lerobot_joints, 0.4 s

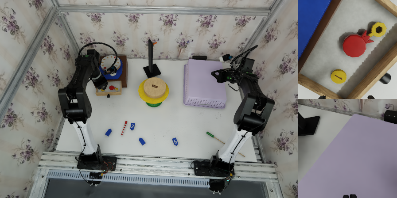R joints -17 118 91 -27 -47 -23, 515 -326 155, 61 58 -54, 51 -81 -30, 0. L joints 5 118 105 -70 3 55, 423 329 120, 13 -5 -99, -77 -64 -7, 40. Camera -140 16 950, 50 3 -86, 5 -100 -1
{"right_j1.pos": -16.8, "right_j2.pos": 118.0, "right_j3.pos": 91.3, "right_j4.pos": -26.7, "right_j5.pos": -46.6, "right_j6.pos": -22.9, "right_grip.pos": 0, "left_j1.pos": 5.0, "left_j2.pos": 118.1, "left_j3.pos": 105.1, "left_j4.pos": -70.3, "left_j5.pos": 3.2, "left_j6.pos": 55.1, "left_grip.pos": 44}

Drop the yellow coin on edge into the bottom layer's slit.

{"right_j1.pos": -16.8, "right_j2.pos": 118.0, "right_j3.pos": 91.3, "right_j4.pos": -26.7, "right_j5.pos": -46.6, "right_j6.pos": -22.9, "right_grip.pos": 0, "left_j1.pos": 5.3, "left_j2.pos": 129.1, "left_j3.pos": 120.1, "left_j4.pos": -81.8, "left_j5.pos": -0.5, "left_j6.pos": 89.0, "left_grip.pos": 45}
